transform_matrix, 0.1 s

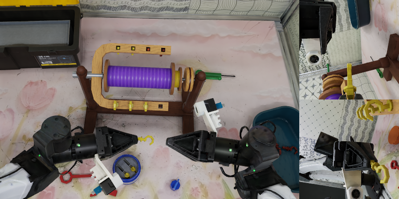R 189 -93 210, 16 99 -2, 22 -5 -97, 30. L 207 1 172, 20 -96 -18, 11 20 -97, 6. Camera -3 -11 843, 43 -4 -90, -1 -100 4
right matrix: 0.962 0.219 0.164 0.189 -0.156 -0.052 0.986 -0.093 0.224 -0.974 -0.016 0.210; gripper: 0.030
left matrix: -0.974 0.106 0.202 0.207 -0.177 0.204 -0.963 0.001 -0.143 -0.973 -0.180 0.172; gripper: 0.006

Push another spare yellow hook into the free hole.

right matrix: 0.955 0.242 0.171 0.189 -0.164 -0.049 0.985 -0.093 0.247 -0.969 -0.007 0.214
left matrix: -0.966 0.241 0.095 0.202 -0.103 -0.022 -0.994 -0.003 -0.238 -0.970 0.046 0.210; gripper: 0.000
